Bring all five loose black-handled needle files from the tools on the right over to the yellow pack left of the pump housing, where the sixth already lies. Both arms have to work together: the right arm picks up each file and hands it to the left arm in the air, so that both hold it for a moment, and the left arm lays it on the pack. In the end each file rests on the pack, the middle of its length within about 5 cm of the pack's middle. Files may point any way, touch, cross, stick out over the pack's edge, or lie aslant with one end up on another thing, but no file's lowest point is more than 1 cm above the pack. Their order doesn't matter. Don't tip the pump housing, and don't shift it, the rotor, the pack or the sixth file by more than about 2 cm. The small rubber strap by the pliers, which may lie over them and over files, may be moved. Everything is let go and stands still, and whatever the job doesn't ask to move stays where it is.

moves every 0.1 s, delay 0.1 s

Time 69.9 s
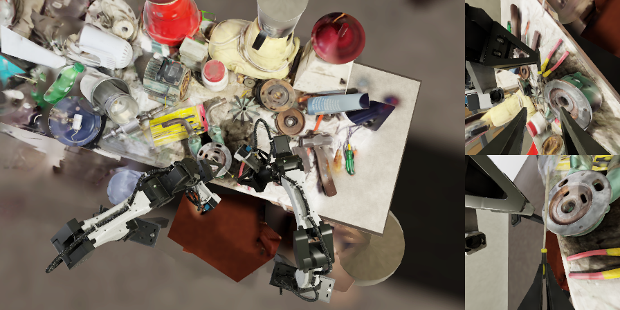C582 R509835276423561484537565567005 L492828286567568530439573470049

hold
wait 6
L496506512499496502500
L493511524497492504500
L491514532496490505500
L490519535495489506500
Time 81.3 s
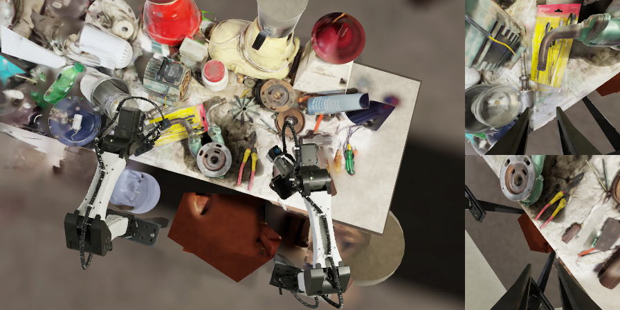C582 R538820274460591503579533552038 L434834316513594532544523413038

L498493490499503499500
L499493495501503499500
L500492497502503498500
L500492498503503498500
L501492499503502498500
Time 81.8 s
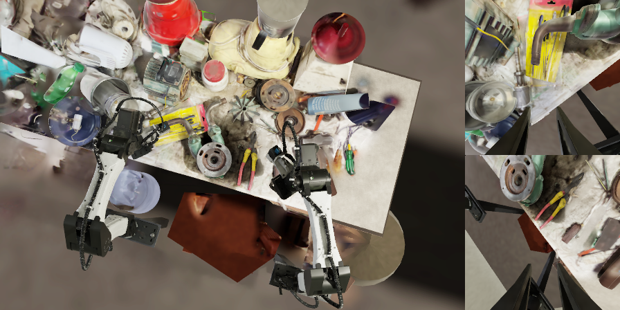C582 R538820274460591503579533552038 L433833312511596527543519412038

L503494499502502498500
L504499499
L503501499
L502501500
hold
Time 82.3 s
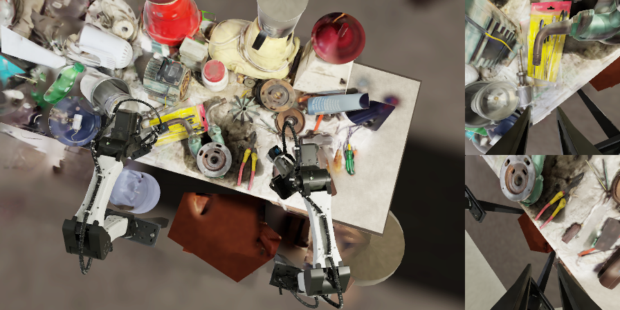C582 R538820274460591503579533552038 L433831312513595529542521412038

hold
hold
hold
hold
hold
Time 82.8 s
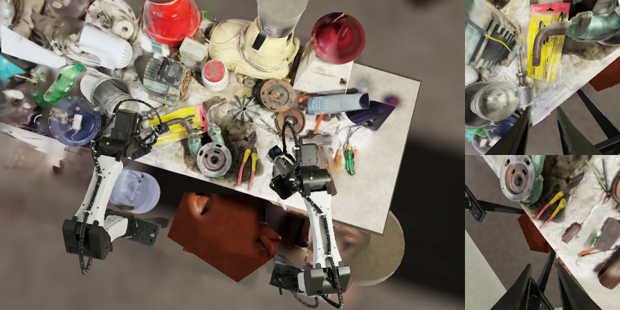C582 R538820274460591503579533552038 L433831312514595529542521411038

hold
hold
hold
hold
hold
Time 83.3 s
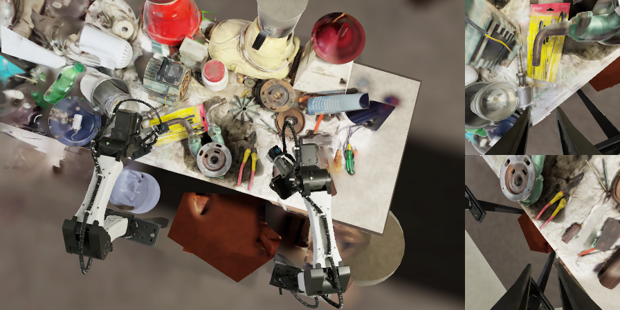C582 R538820274460591503579533552038 L433831312514595529542521411038

hold
hold
hold
hold
hold
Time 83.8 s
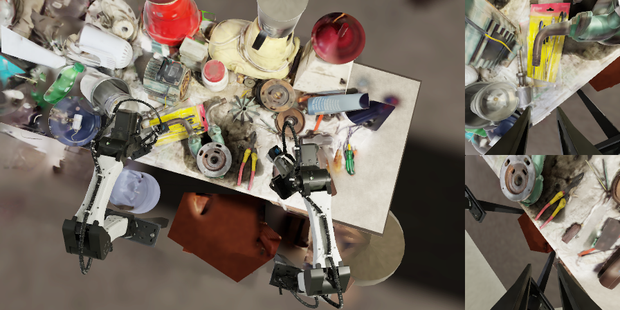C582 R538820274460591503579533552038 L433831312514595529542521411038

done
